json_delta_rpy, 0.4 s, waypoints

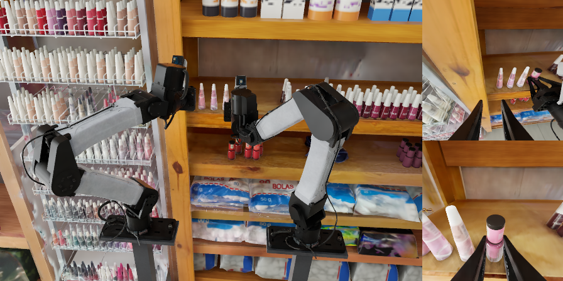R 373 -32 244, 100 5 -5, 5 -100 1, 27. L 269 133 312, 96 -9 -26, -9 -100 1, 32. Camera -695 -38 749, 85 8 -53, 9 -100 0

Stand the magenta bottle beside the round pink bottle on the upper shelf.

{"right": {"position": {"x": 0.0, "y": 0.0, "z": -2.0}, "rotation": {"roll": -0.4, "pitch": 0.3, "yaw": 0.1}, "grip": 0.41}, "left": {"position": {"x": 0.0, "y": 0.1, "z": 0.3}, "rotation": {"roll": 0.0, "pitch": -0.1, "yaw": -0.2}, "grip": 0.35}}
